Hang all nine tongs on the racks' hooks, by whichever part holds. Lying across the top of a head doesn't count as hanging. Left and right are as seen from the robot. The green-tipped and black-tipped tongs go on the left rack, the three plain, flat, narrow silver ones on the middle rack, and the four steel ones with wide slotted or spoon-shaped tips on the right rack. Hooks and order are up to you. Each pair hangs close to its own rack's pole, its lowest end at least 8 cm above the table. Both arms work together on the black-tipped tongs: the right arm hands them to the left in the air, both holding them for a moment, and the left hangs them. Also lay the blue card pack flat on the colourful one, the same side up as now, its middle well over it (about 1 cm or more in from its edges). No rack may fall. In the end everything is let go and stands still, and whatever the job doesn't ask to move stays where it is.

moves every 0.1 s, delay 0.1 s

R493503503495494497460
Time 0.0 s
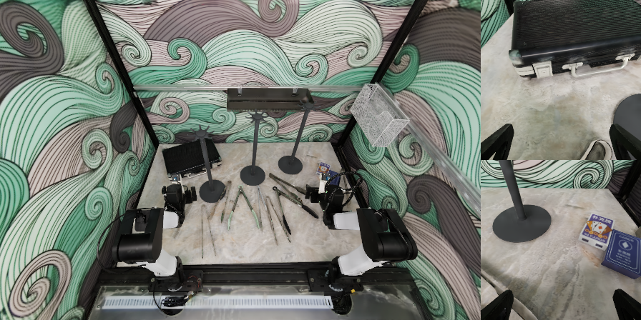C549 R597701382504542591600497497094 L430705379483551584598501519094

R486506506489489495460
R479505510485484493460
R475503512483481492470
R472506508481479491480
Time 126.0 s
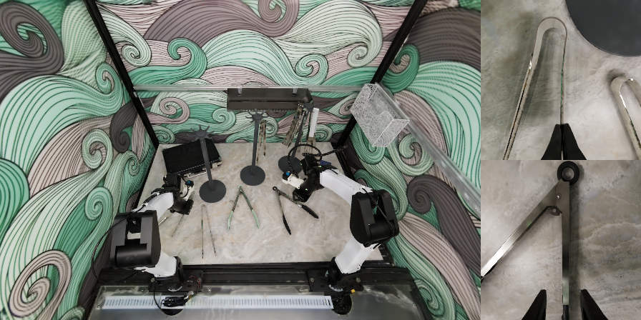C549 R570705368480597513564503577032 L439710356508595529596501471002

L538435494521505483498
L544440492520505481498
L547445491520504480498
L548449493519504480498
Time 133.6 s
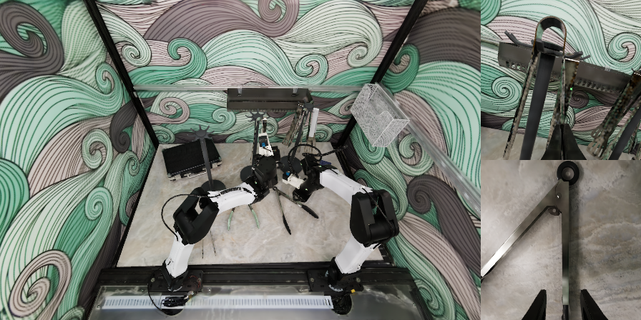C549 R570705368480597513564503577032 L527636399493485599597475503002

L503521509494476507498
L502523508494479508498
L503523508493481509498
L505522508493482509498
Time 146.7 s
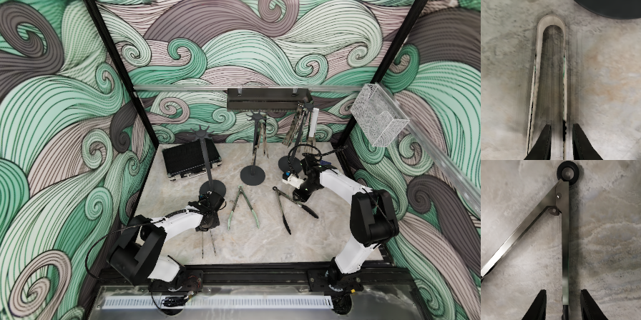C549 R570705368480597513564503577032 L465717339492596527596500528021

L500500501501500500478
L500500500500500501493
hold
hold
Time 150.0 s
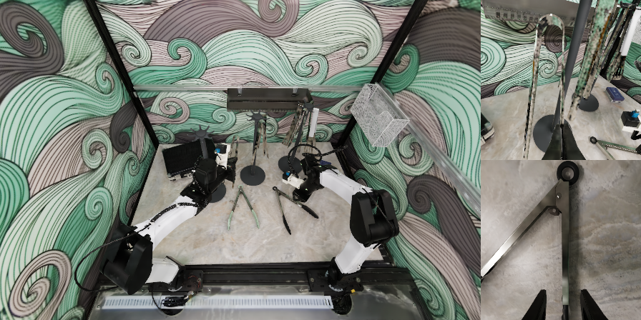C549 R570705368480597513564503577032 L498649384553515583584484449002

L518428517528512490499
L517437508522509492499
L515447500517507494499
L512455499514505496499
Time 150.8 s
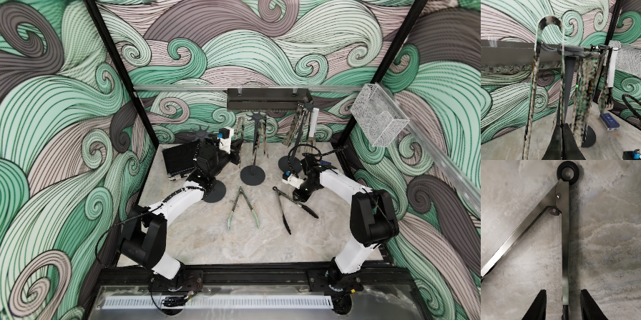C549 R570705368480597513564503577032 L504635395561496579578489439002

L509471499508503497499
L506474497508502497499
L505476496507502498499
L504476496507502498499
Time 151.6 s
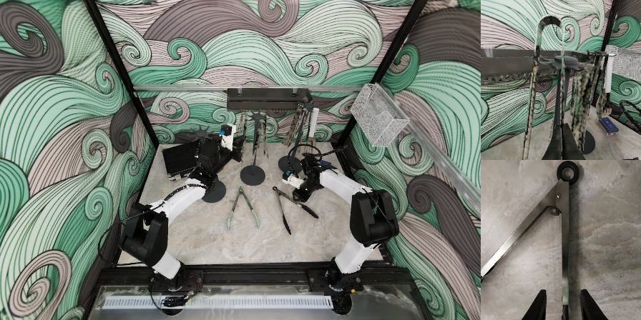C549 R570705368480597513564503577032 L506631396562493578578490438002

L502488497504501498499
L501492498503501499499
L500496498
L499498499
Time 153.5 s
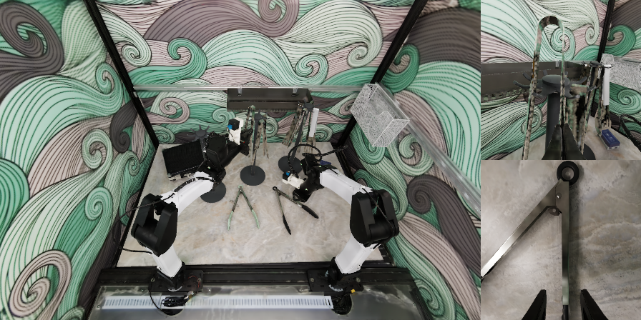C549 R570705368480597513564503577032 L514627401563487576576492436002

L499533502497498500499
L499534502496498501499
L500531502497498500499
L499529501497498500499
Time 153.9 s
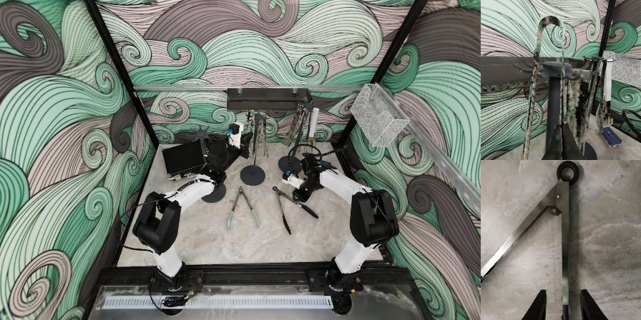C549 R570705368480597513564503577032 L514632401563486577576492436002

L499528501497498500499
L499526502496498501499
L500525502496498501499
L500526502496498501499
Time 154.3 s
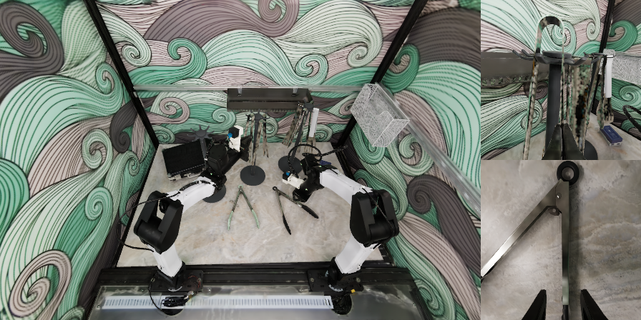C549 R570705368480597513564503577032 L514635400563485577576492436002

L500529502496498501499
L500527502496498501499
L500524502496498501499
L499520502496498501499
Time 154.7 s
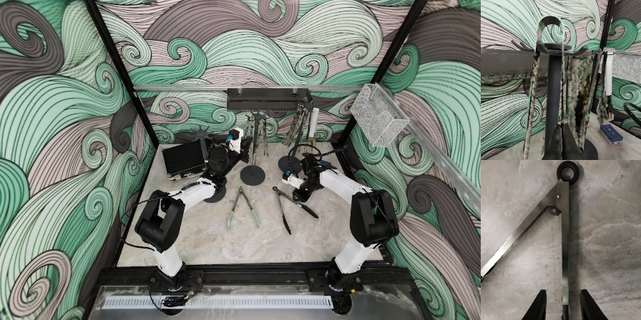C549 R570705368480597513564503577032 L514637400563485577576492436002

L499518502496498501499
L499519502495498501499
L499520503495498501499
L499518503496498501499
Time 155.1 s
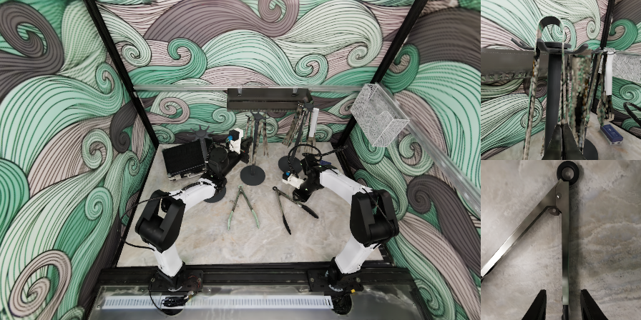C549 R570705368480597513564503577032 L514638400562485577577492436002

L500513503497499501499
L499506501
hold
hold
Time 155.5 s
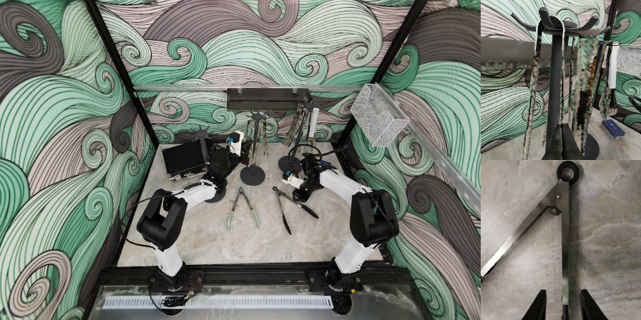C549 R570705368480597513564503577032 L514642400562488578578491437002

L500499500500500500518
L500499500500500500518
L500500500499500500513
hold
hold
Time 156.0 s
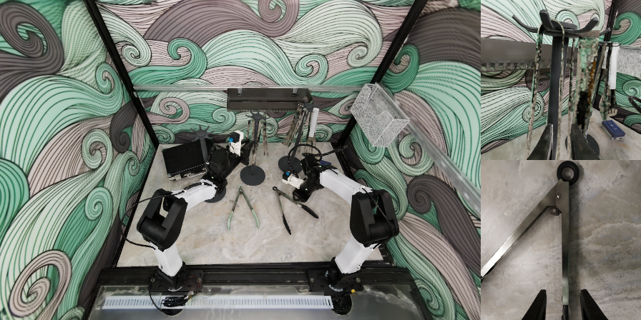C549 R570705368480597513564503577032 L514642401561488578578491438018

hold
L496500495
L491501490
L484501481
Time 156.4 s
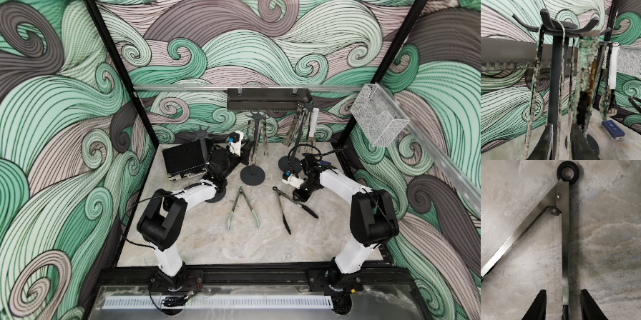C549 R570705368480597513564503577032 L513642400561489578578491438018

L479496475
L479501474495497500500
L479510477489492501500
L482523481482489503500
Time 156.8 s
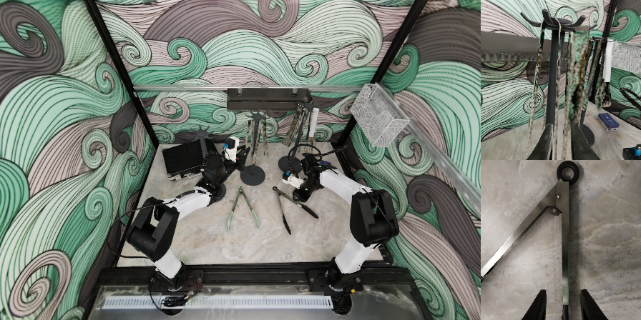C549 R570705368480597513564503577032 L508644392561491579578489439018

L483535484477486505500
L488542485474486506500
L488547486473485507500
L488549487472484507500
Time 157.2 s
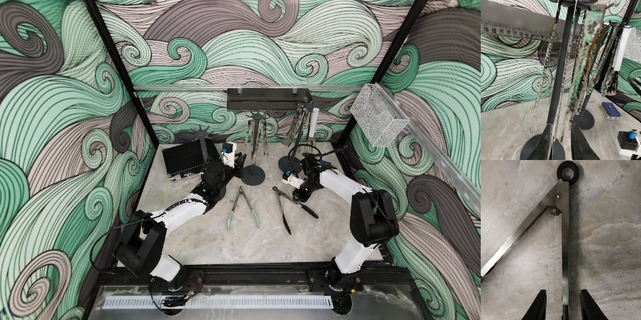C549 R570705368480597513564503577032 L505650386551508585585481451018

L489549487472484507500
L490545487473484507513
L491537488475483506513
L494533489476483506507
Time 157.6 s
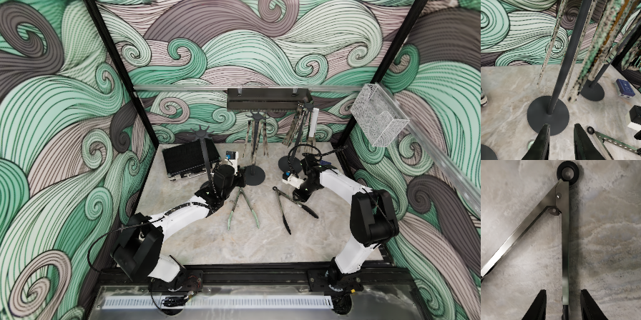C549 R570705368480597513564503577032 L504664381539535585592475468027

L495537490475483507500
L495543489473484508500
L494545487473484508500
L495543484473484508500
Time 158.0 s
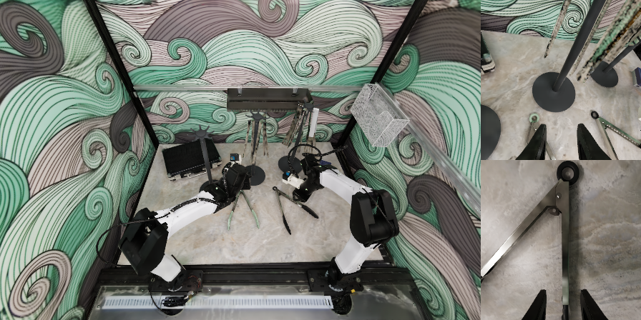C549 R570705368480597513564503577032 L506673378526555579596474487030

L496542483474484508500
L497540482474483508500
L496540481474483508500
L495538479473483508500
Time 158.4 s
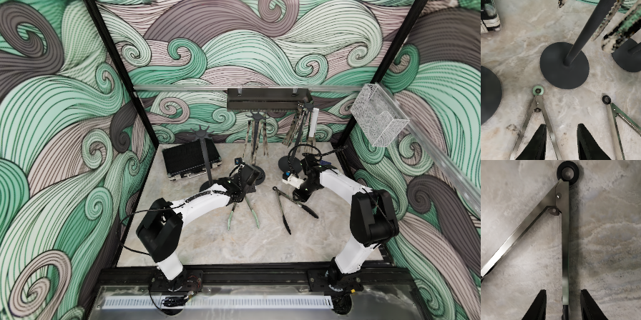C549 R570705368480597513564503577032 L508684374513574566597477506030

L495538478473484509500
L496535477474485508500
L497532476475488507500
L496528475478489506500
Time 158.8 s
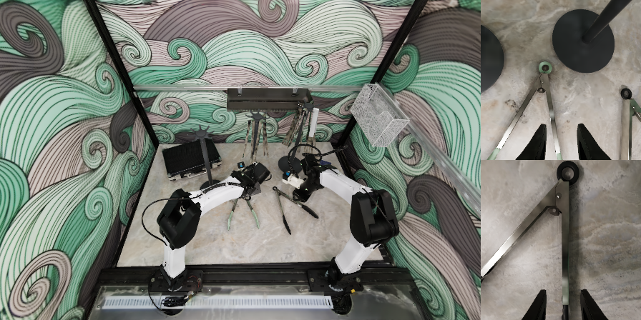C549 R570705368480597513564503577032 L510693371501587549596485524030

L494519480483493505500
L495515482486494505500
L496514484487495505500
L497514485488495505500
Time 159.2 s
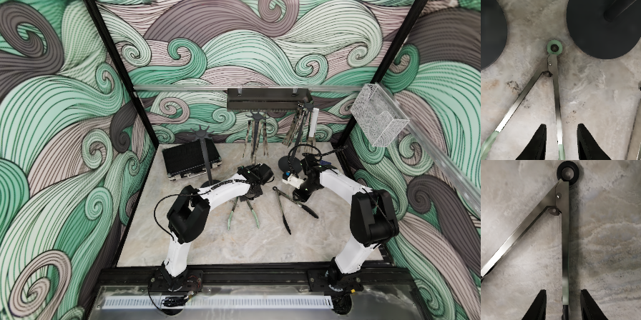C549 R570705368480597513564503577032 L511698367496593537594491533030

L497515485488496505500
L496514485488496505500
L497512486488496504500
L497511487489497504500
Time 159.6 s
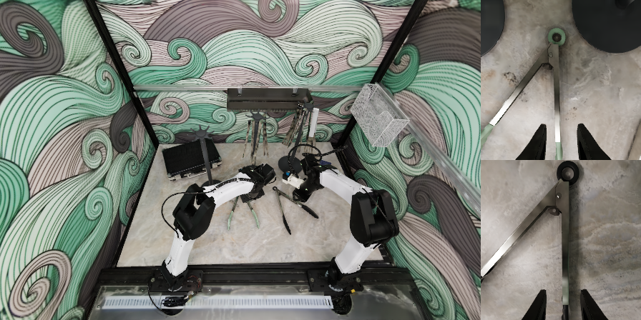C549 R570705368480597513564503577032 L512701366494595530593494537030

L495509488490498504500
L494508489492499504500
L493506490494499504500
L494505491494499504500
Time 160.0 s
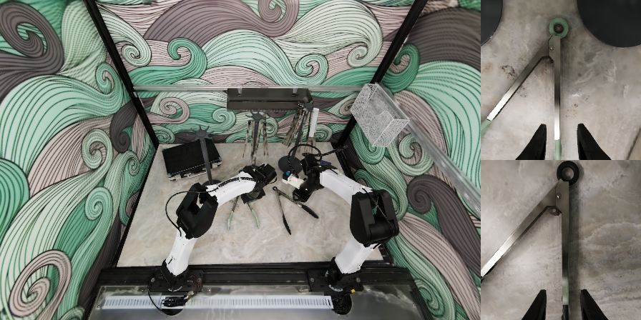C549 R570705368480597513564503577032 L513702364493596526592496539030

L494505492495499504500
L494505492495500504500
L494504493496500504500
L496503495497500503500
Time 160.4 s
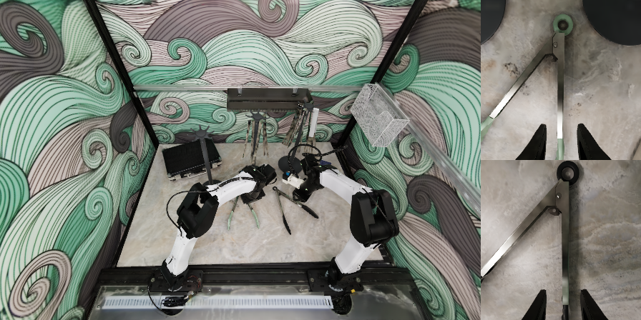C549 R570705368480597513564503577032 L512703363491597523592499540030

L498501497
hold
hold
hold
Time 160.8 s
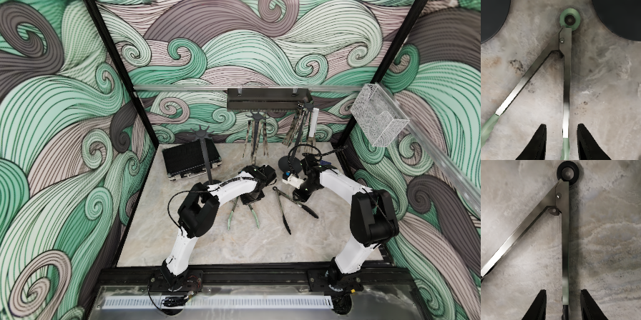C549 R570705368480597513564503577032 L511704362489597521592502540030

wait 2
L503506501500502499500
L505512500500504499500
L504519503500504499500
L502524505500504500500
L499523505500503500500
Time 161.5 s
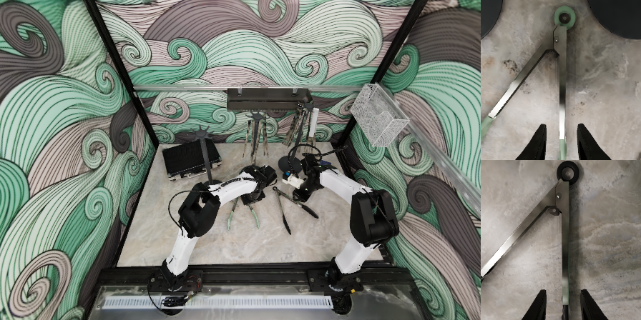C549 R570705368480597513564503577032 L513706363490597522592500539030

L498521504
L499517503
L499516502
L499515502
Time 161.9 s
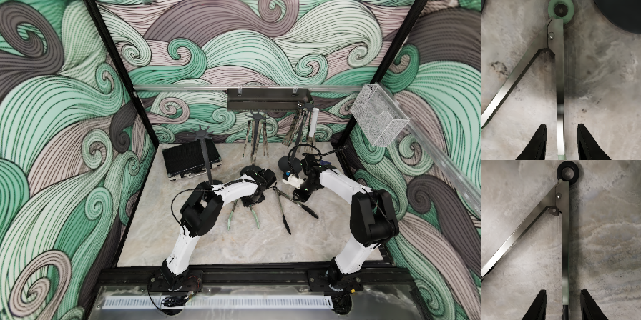C549 R570705368480597513564503577032 L513710363491597522593500537030

L498516501
L498516501
L497515500
L497513500
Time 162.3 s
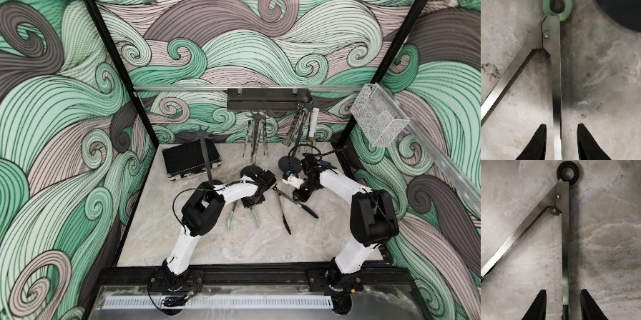C549 R570705368480597513564503577032 L513713363491597522593500537030

L497509500
L497507500
L496507500
L496507499
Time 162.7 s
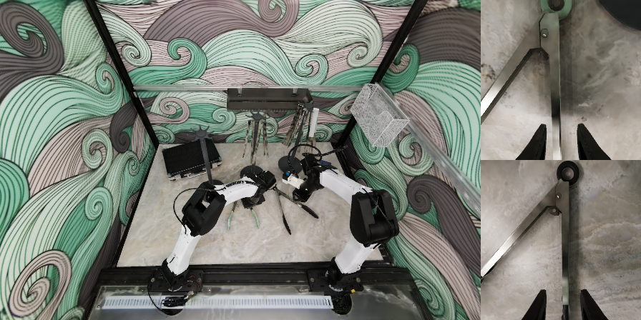C549 R570705368480597513564503577032 L514714364492597522593499537030

L496507499
L497506500
L498503501
L498502501
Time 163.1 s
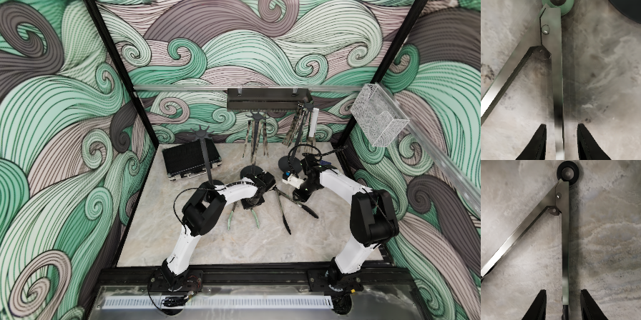C549 R570705368480597513564503577032 L513716363491597522593500536030

L498501501
hold
hold
hold
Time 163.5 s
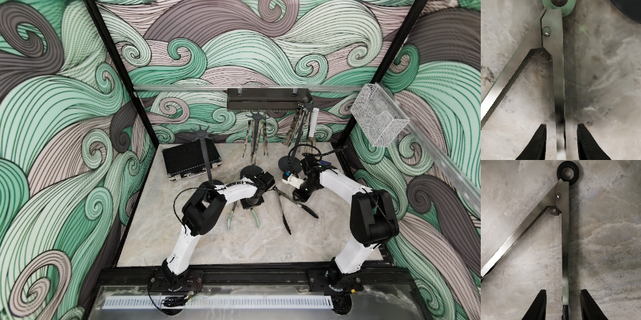C549 R570705368480597513564503577032 L513716363491597522593500536030

hold
L501499500500500500469
L500499500500500500469
L500499500500500500488
L501499500500500500494
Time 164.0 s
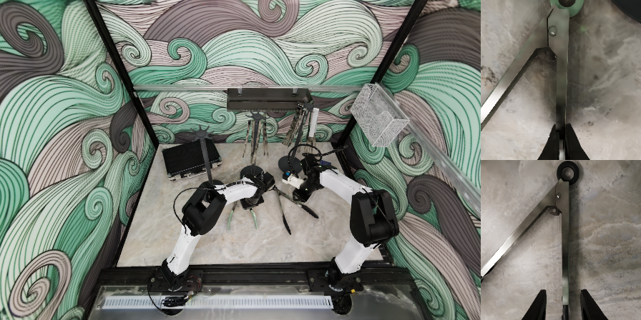C549 R570705368480597513564503577032 L512716363491597522594501535006

L501499500500500500494
L501499501500500500494
L501484500
L501469500
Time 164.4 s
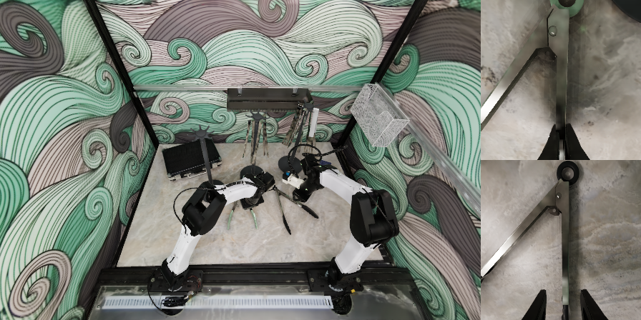C549 R570705368480597513564503577032 L512716363491597522594501535006

L499456502508499501494
L497447504517499503494
L490442503524499504494
L487438504529498505494
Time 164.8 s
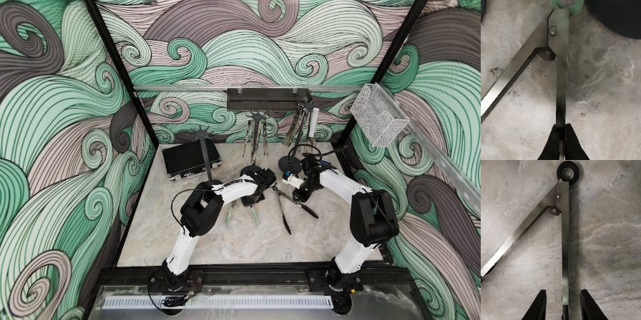C549 R570705368480597513564503577032 L513708364490596527593500536006

L482442504531498505494
L480446507533497505494
L476450507533497505494
L476449508535497504494
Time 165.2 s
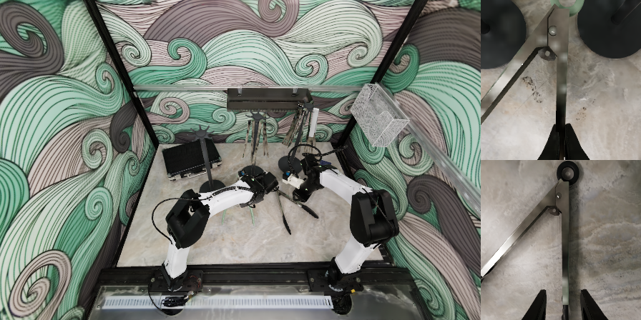C549 R570705368480597513564503577032 L508696362485587548594497534006

L476447508536497502494
L476446508536497502494
L476444508537498501494
L476443507537498502494
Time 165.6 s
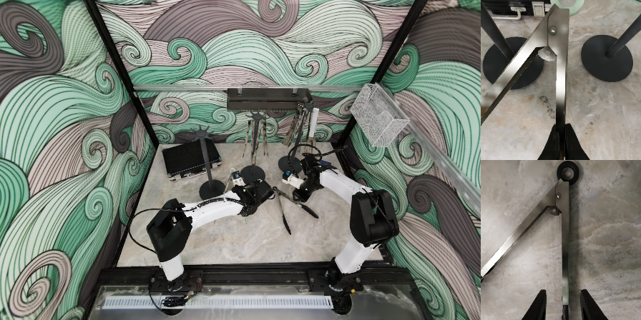C549 R570705368480597513564503577032 L500686361482570569594492533006

L475442505537498502494
L477439505537498502494
L477435503537497502494
L478431501537496501494
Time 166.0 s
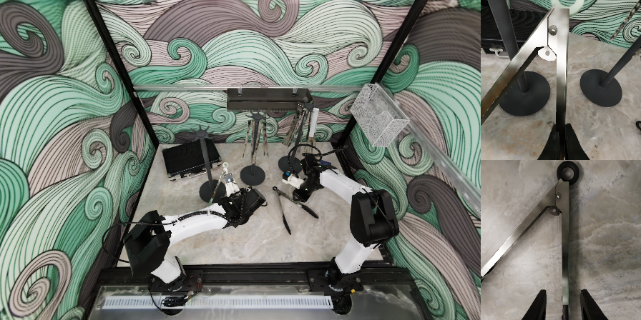C549 R570705368480597513564503577032 L493676361481547586595487528006

L480424498536495500494
L480419495536493499494
L478411495534490497494
L482430495526490496494
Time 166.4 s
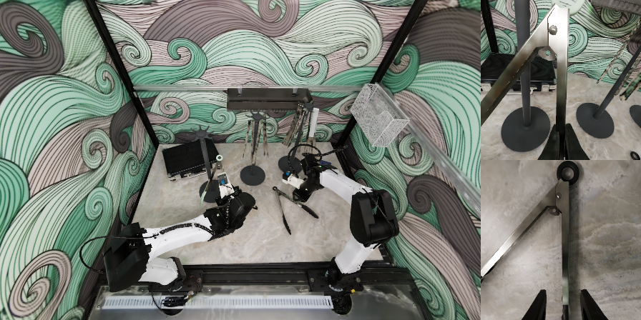C549 R570705368480597513564503577032 L487661361480519596596483523006

L480426494524489494494
L477428496521489493494
L473424499521489492494
L477438503516492492494
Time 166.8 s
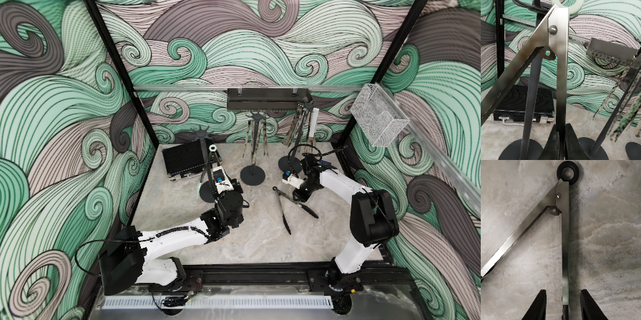C549 R570705368480597513564503577032 L484643362473498596594477526006

L481451506511495493494
L489466507507498495494
L494476507505501496494
L498480506504502497494
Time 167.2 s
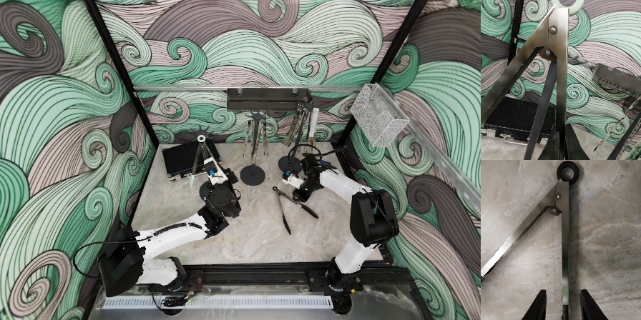C549 R570705368480597513564503577032 L478632364465492593590471531006

L500482507504503498494
L501483507504503497494
L501483507504503497494
L502484505503504497494
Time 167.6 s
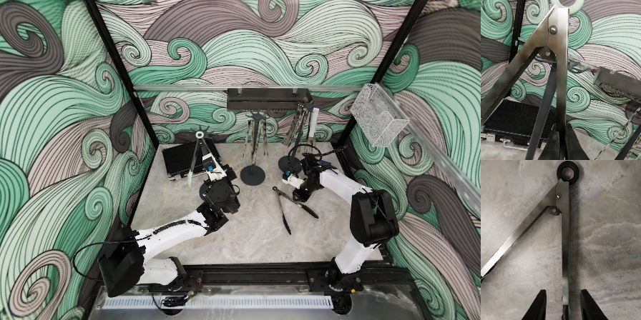C549 R570705368480597513564503577032 L477630367464491593590471532006

L502485502504504497494
L502486500504504497494
L501486499504503497494
L501487499504503496494
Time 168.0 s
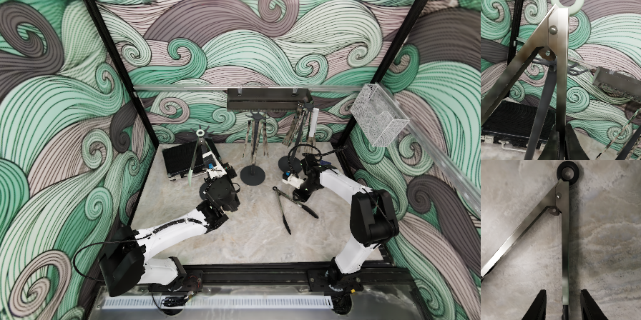C549 R570705368480597513564503577032 L477630368465491593590471532006

L501487499504503496494
L500487499504502496494
L499488498503502497494
L498491498503501497494
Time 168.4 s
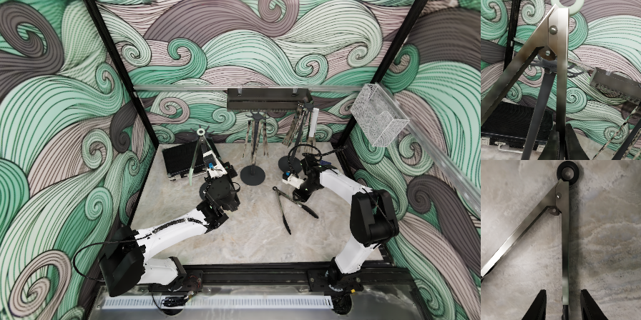C549 R570705368480597513564503577032 L478629368466490594591470530006

L498493498502500498494
L499497499
hold
hold
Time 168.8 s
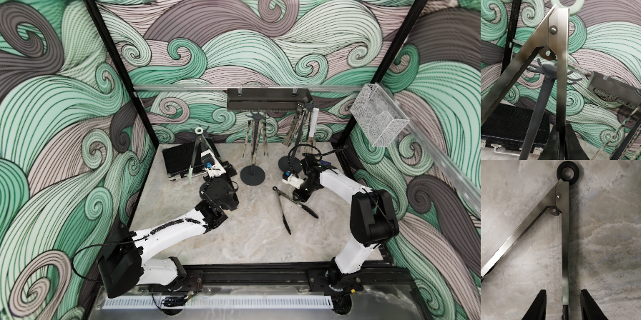C549 R570705368480597513564503577032 L478626368467489594590468528006

hold
hold
hold
L499503507497500500494
L498505513495500499494
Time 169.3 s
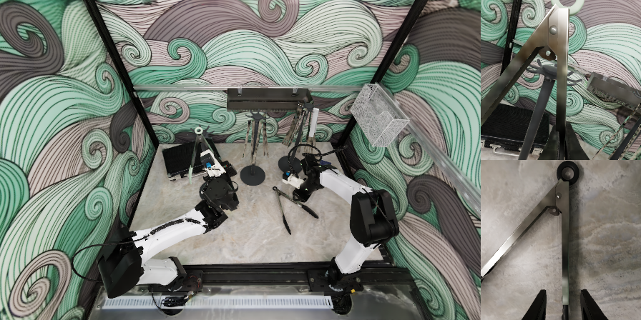C549 R570705368480597513564503577032 L478626368467489594590467528006

L499505511496500499494
L503508506496501501494
L505511508496502502494
L503509512497502502494
